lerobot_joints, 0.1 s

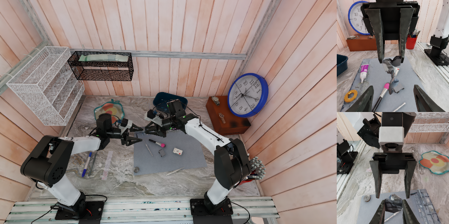R joints 27 96 73 -24 -54 -40, 308 6 219, -1 90 -43, 100 0 -2, 25. L joints -17 99 44 36 73 18, 305 44 177, -2 -99 -10, -100 1 1, 60. Camera -105 -59 853, 64 -5 -77, -3 -100 4
{"right_j1.pos": 27.3, "right_j2.pos": 96.1, "right_j3.pos": 72.7, "right_j4.pos": -23.6, "right_j5.pos": -53.5, "right_j6.pos": -39.7, "right_grip.pos": 27, "left_j1.pos": -16.6, "left_j2.pos": 98.9, "left_j3.pos": 44.0, "left_j4.pos": 36.0, "left_j5.pos": 73.3, "left_j6.pos": 17.7, "left_grip.pos": 66}

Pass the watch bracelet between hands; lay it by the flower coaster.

{"right_j1.pos": 27.3, "right_j2.pos": 96.1, "right_j3.pos": 72.7, "right_j4.pos": -23.6, "right_j5.pos": -53.5, "right_j6.pos": -39.7, "right_grip.pos": 22, "left_j1.pos": -18.3, "left_j2.pos": 99.9, "left_j3.pos": 44.2, "left_j4.pos": 39.6, "left_j5.pos": 70.7, "left_j6.pos": 14.3, "left_grip.pos": 66}
